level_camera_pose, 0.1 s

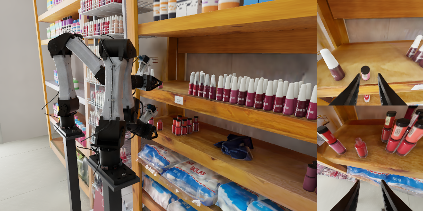R -32 372 989, 50 55 67, 77 8 -63, 48. L -7 138 1036, 81 11 57, 57 3 -82, 40. Camera 379, 0 23 97, 100 0 0
R492593497550555567577508437048 L498534509581511557557503418040

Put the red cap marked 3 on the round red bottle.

R493581506562531572574505433049 L492532509581513558558501419040
